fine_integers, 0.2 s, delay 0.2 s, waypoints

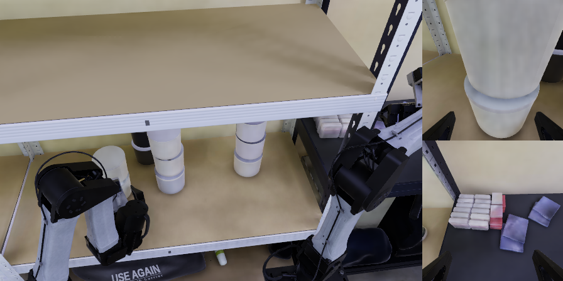R 276 -592 299, 84 0 -54, 0 -100 -1, 95. L 299 180 48, 94 29 -15, 29 -96 -4, 95. Camera -346 -19 880, 71 -9 -70, -13 -99 0
27575,-59213,29861,-27533,89,-15014,9460,29935,17953,4844,-22143,-2914,-18845,9460

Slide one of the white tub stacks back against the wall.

27576,-59208,29867,-27530,88,-15016,9460,31919,17696,4844,-22628,-2642,-18943,9460
